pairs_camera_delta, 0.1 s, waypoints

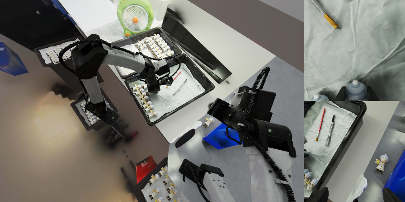R 270 36 536, 2 -17 99, 86 51 7, 70. L 21 -63 801, 19 41 89, 17 88 -44, 25. Camera 721, 0 -45 -90

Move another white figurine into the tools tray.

R: position x=+0 y=+0 z=+0 rotation rx=+0.1 ry=+0.5 rz=-0.1 grip=+1 | L: position x=+10 y=-45 z=-45 rotation rx=+0.3 ry=-0.4 rz=+0.2 grip=-10
